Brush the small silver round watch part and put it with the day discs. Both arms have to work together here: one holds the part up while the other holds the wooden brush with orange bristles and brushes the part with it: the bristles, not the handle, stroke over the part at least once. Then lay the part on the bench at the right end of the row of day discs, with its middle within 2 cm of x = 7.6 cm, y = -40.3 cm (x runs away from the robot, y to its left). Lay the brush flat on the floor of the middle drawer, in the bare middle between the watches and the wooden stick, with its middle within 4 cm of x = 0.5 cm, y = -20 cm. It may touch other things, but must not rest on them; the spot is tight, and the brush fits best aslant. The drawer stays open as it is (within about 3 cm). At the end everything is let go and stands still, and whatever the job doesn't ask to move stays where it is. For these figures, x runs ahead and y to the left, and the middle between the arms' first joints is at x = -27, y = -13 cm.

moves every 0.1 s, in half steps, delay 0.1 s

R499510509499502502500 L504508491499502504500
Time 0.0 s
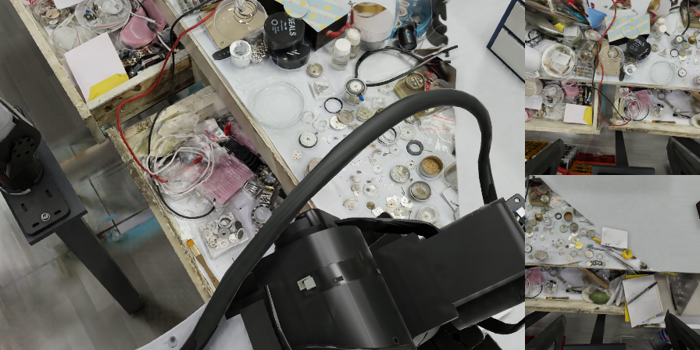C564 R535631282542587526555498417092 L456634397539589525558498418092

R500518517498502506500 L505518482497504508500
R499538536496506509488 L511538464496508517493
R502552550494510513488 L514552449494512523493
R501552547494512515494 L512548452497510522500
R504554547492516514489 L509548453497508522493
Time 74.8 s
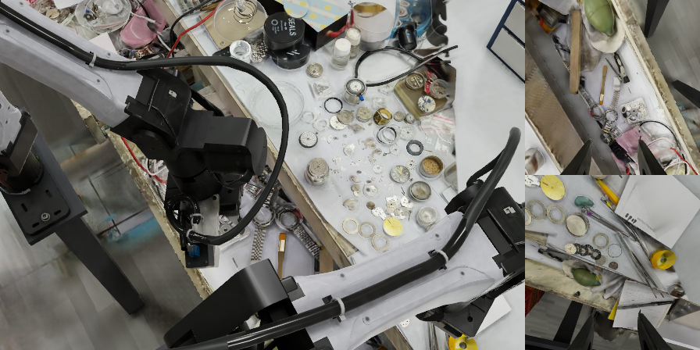C564 R547682292499600500581501442039 L484699325521596482402521497039

hold
hold
hold
hold
hold
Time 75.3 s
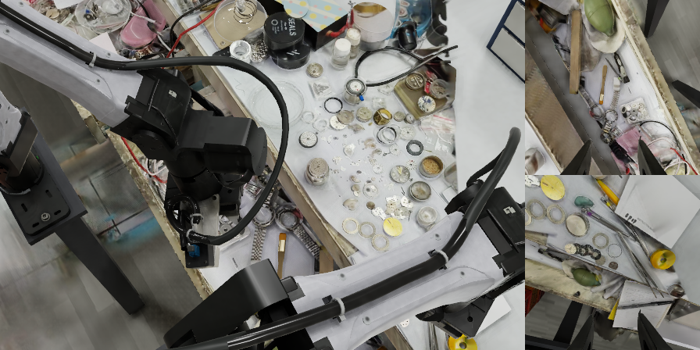C564 R547682292499600500581501442039 L484699325521596482402521497039

done
